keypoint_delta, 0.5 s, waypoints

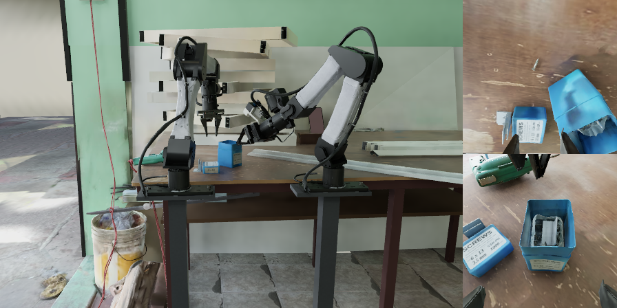R 57 242 1335, -67 52 53, 64 4 77, 91. L -77 227 1425, 6 100 -8, 98 -5 17, 31. Camera 347, 0 21 98, 100 0 0

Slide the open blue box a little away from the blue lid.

R480532510501499512517499509 L475500499490503496481499532
